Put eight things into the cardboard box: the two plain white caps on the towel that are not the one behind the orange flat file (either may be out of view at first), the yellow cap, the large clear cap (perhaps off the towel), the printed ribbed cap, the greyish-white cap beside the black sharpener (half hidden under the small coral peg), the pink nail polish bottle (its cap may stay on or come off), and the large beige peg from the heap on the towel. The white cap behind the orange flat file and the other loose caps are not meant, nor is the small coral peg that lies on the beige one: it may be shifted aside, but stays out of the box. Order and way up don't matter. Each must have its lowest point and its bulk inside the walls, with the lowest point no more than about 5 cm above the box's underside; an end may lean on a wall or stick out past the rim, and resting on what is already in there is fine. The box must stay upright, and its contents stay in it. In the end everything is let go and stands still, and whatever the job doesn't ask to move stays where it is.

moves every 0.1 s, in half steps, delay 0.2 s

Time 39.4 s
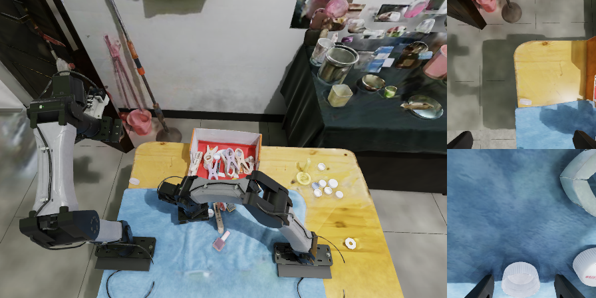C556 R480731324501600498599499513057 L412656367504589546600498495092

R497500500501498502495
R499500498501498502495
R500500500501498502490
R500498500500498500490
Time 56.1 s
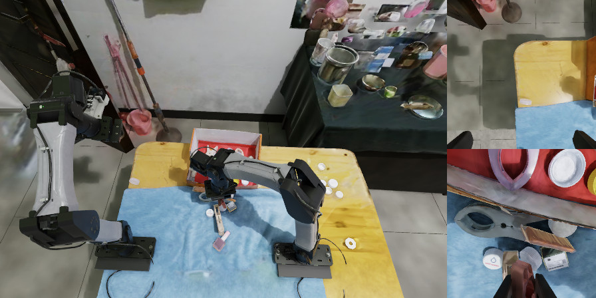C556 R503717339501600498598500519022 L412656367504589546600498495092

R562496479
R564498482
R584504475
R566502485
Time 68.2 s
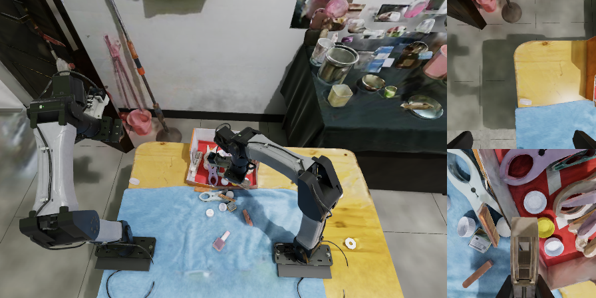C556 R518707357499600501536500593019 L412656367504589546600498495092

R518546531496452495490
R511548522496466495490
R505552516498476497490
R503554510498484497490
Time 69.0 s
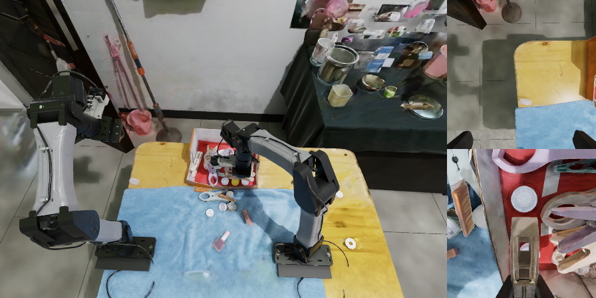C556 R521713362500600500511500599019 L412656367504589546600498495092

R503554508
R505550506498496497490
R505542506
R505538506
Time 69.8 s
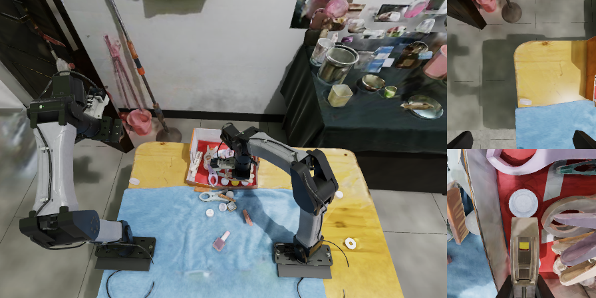C556 R521716362499600500510500599019 L412656367504589546600498495092

R501516504
R501506504
hold
hold
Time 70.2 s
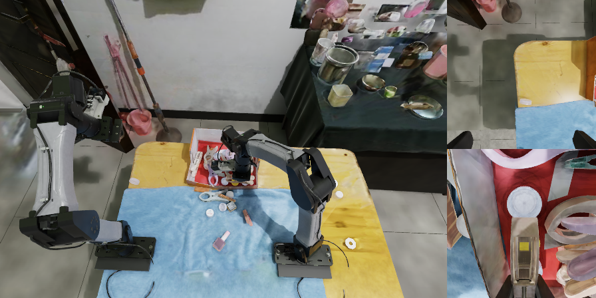C556 R521720363501600499509501600019 L412656367504589546600498495092

hold
hold
R502498499499500498514
R502498499499500498511
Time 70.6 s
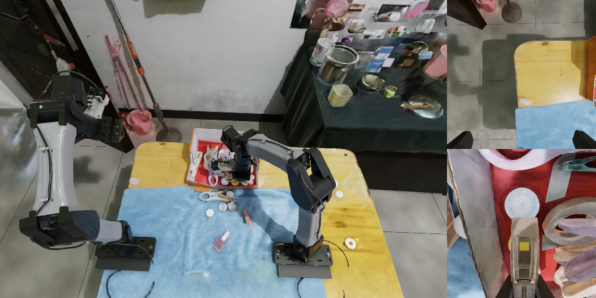C556 R521720363501600500508500600019 L412656367504589546600498495092

R500498497499500498508
hold
hold
hold
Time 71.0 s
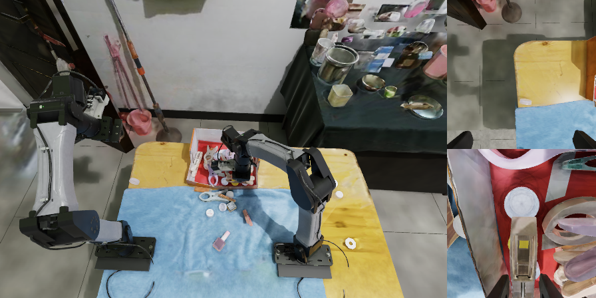C556 R521720363501600500508500600030 L412656367504589546600498495092

R500466497
R499432496
R484426475500492500500
R470434447500482500500
R470450430500478500500
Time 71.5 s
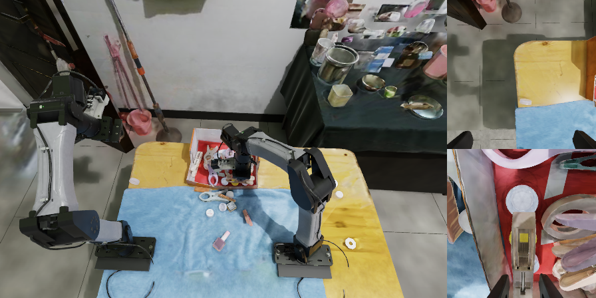C556 R521715364501600500508500600030 L412656367504589546600498495092

R461458419501474502506
R461468419502476503506
R462480413502476503500
R473488428500480503500
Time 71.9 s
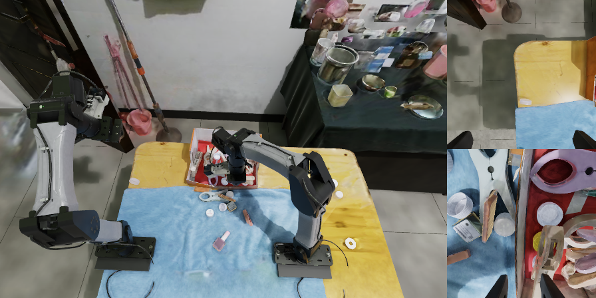C556 R514712353502600499494501600035 L412656367504589546600498495092

R473500435501482504500
R472506443502484506500
R468508444503484508500
R461504452506486511500
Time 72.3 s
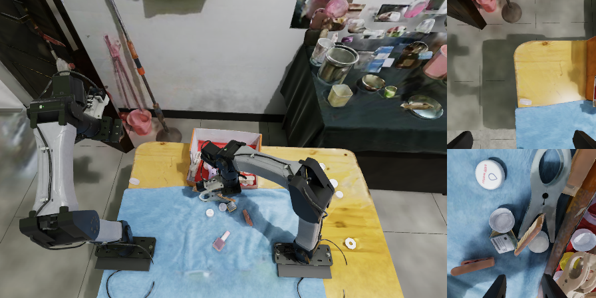C556 R511714342506600497481504598035 L412656367504589546600498495092

R468496471507492512500
R479502488507500512500
R485506496506504511500
R486510498506504511500
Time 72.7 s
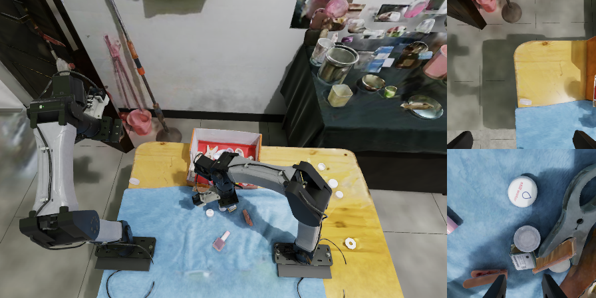C556 R507717336506600497473504596035 L412656367504589546600498495092

R483508498506504511500
R483508498506504511500
R483508498504504509500
R485510496504504509500
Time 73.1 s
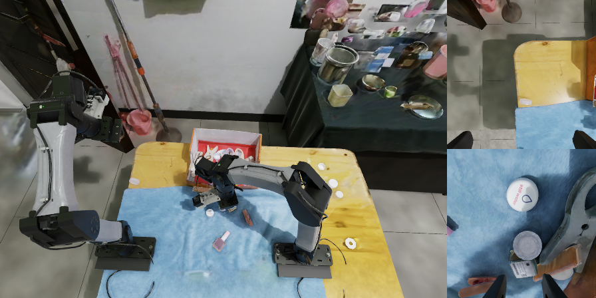C556 R507720335505600498473503596035 L412656367504589546600498495092

R485512494503504508500
R488510494503504508500
R486504495503504508500
R488500497502504506500
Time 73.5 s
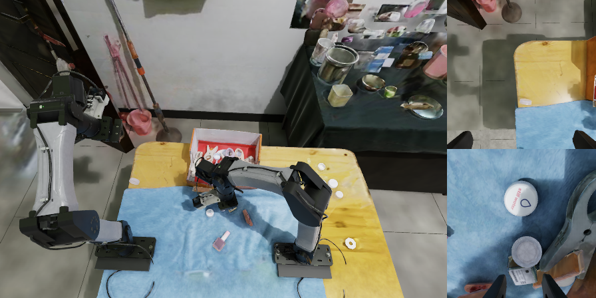C556 R507722335504600498473503596035 L412656367504589546600498495092

R488498497502502506500
R489498496502502506500
R488498497502502506500
R489498496
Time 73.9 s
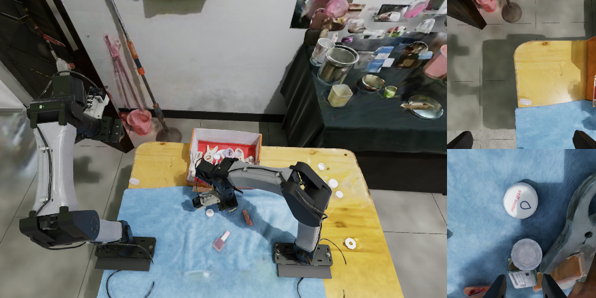C556 R507722335503600499473502596035 L412656367504589546600498495092

R493498498
R496498498
R499496498
R499494498
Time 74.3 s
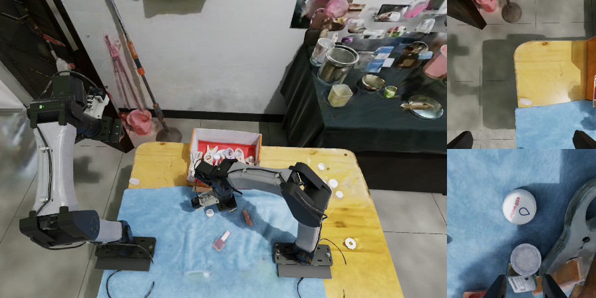C556 R506723335502600500474501597035 L412656367504589546600498495092

R499494498
R499494498
R499494498
R499494498
R499496498
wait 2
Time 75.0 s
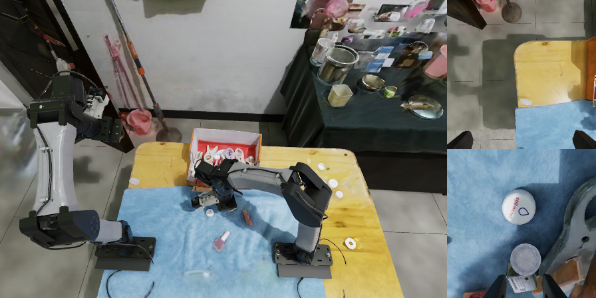C556 R505722335502600500474500597035 L412656367504589546600498495092

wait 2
R499512498500496500506
R500522500500494500506
R498526501500492500500
R495526504500492500500
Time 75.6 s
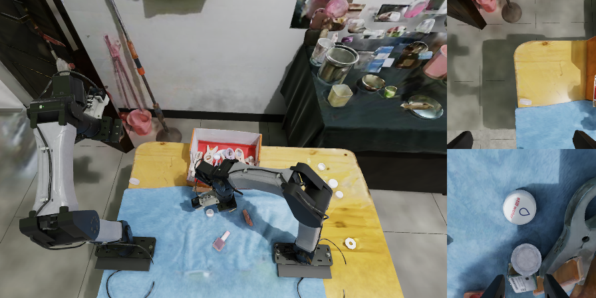C556 R506723335502600500474501597041 L412656367504589546600498495092

R494526505500490500500
R495524504500490500500
R500528503499492498500
R500532503498492497500
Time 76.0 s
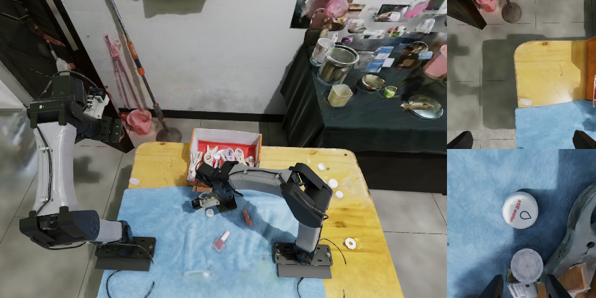C556 R505725335500600501473500596041 L412656367504589546600498495092

R500534503498494497500
R500530503498494497500
R501528502496494495500
R501526502498494494500
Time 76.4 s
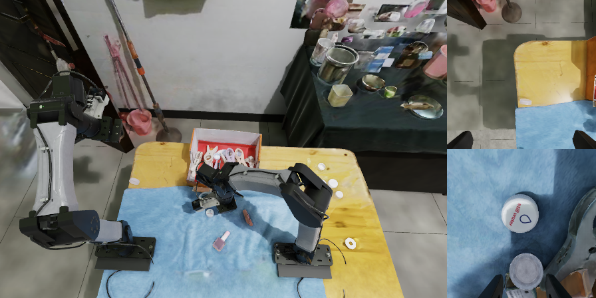C556 R505726335499600501472499596041 L412656367504589546600498495092

R503526500498496494500
R503524500498496494500
R504524502497496492500
R504520502498496494500
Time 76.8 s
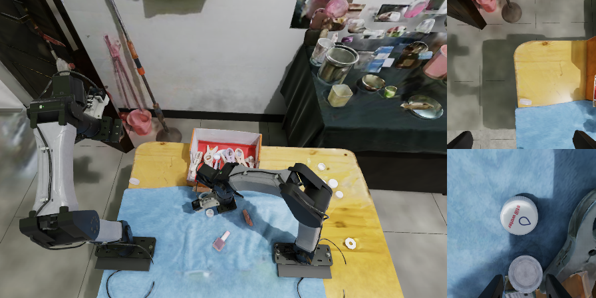C556 R505727335499600501472499596041 L412656367504589546600498495092

R501512502
hold
hold
hold
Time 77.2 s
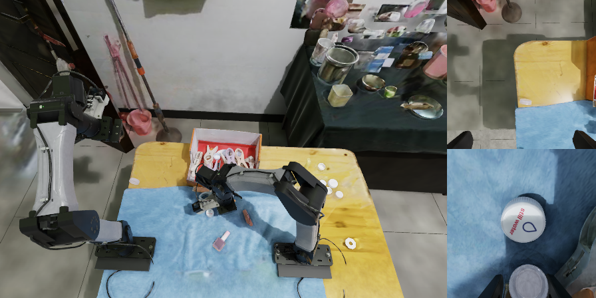C556 R505730335501600500470501595041 L412656367504589546600498495092

R501498502500500500495
R501498502500500500495
R501498502500500500490
R501498502500500500490
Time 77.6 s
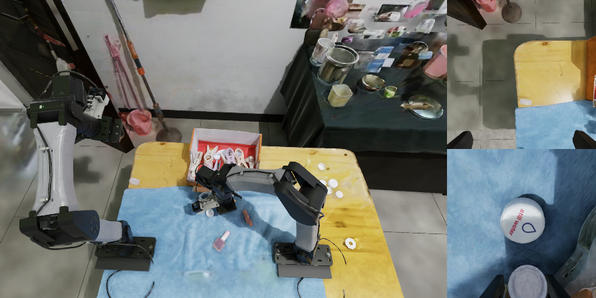C556 R505730335501600500469501595036 L412656367504589546600498495092

R501498502500500500490
R501500502500500500490
R500498500500500500495
R500498500500500500495
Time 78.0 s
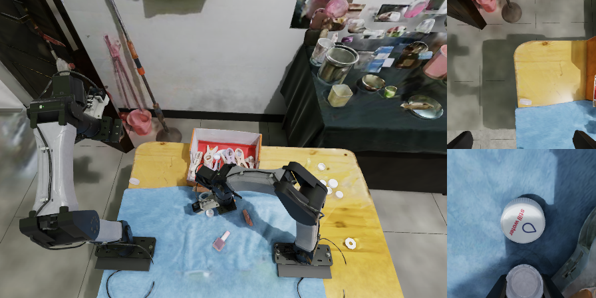C556 R505730335501600500469501595031 L412656367504589546600498495092

R500464500500500500495
R500430500500500500505
R500398500
R503376500
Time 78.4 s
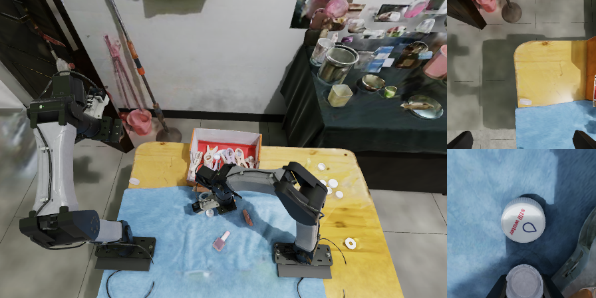C556 R505728335502600499469501595031 L412656367504589546600498495092

R511400494
R517436490
R522470486498500494500
R519480488
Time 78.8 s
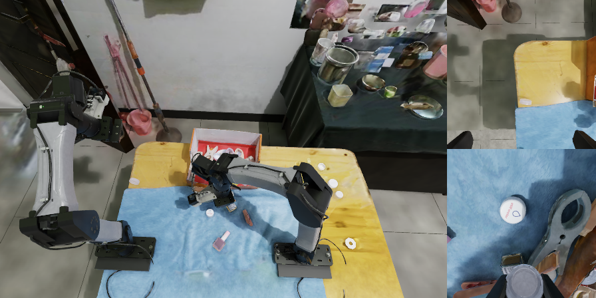C556 R503715336499600501469499595031 L412656367504589546600498495092

R512480493
R509480496
R506480498
R503482500
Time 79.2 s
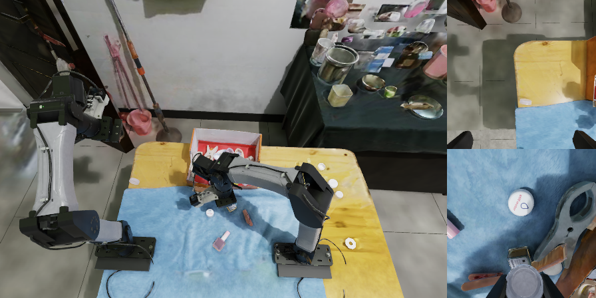C556 R505715335502600499469502595031 L412656367504589546600498495092

R498486501
R497494502
hold
hold
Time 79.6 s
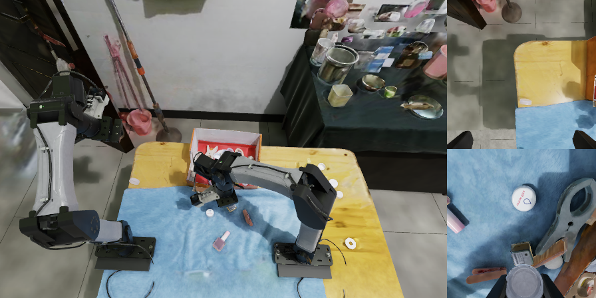C556 R505712335501600499469501595031 L412656367504589546600498495092

hold
R496502531500510500500
R495502559500520500500
R493504583499528498500
R499520596496534495500
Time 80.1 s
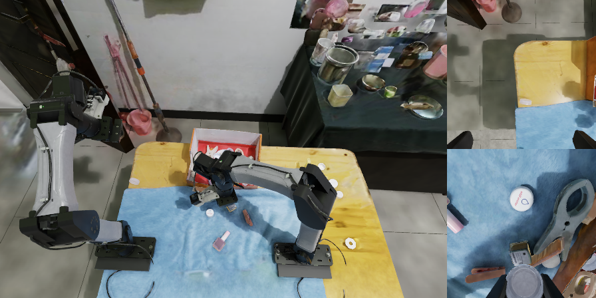C556 R503710337499600501470498596031 L412656367504589546600498495092

R504530592494534492500
R508530557491524492500
R505526556492526493500
R504526562492528493500
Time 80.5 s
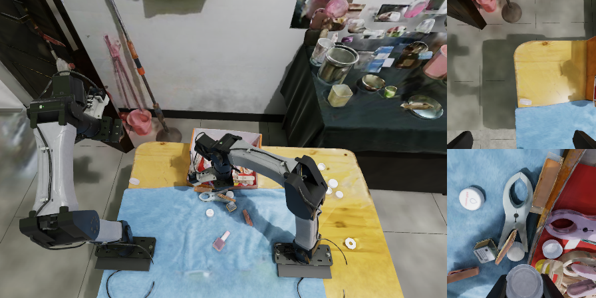C556 R502709353498600503486497599031 L412656367504589546600498495092

R501528582492534493500
R507532562492528493500
R511552544491522492500
R512566526490518493500
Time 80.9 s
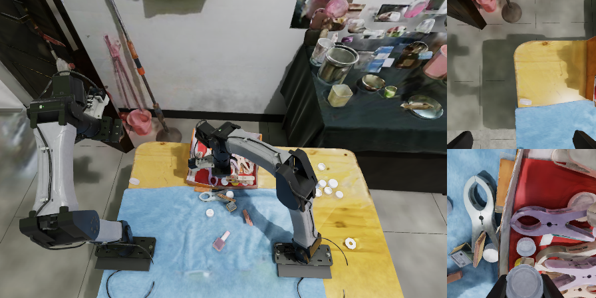C556 R501709365497600504498496600031 L412656367504589546600498495092

R509574528491518492500
R504570529494516495500
R500564527496514498500
R498558524498510501500
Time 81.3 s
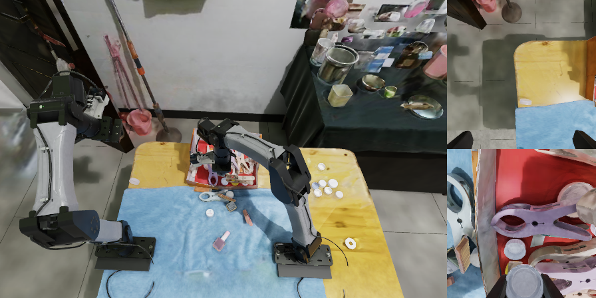C556 R503715367502600499504501600031 L412656367504589546600498495092

R496556518500508500500
R500560513497506500500
R505566506496506498500
R506570505495506496500
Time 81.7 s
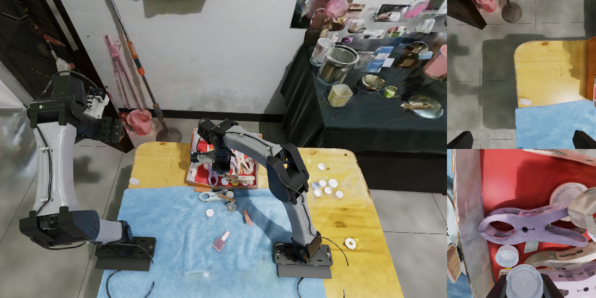C556 R502716369500600501505499600031 L412656367504589546600498495092

R506568505495506496500
R505562506495506496500
R506556505495506496500
R506552505495506496500
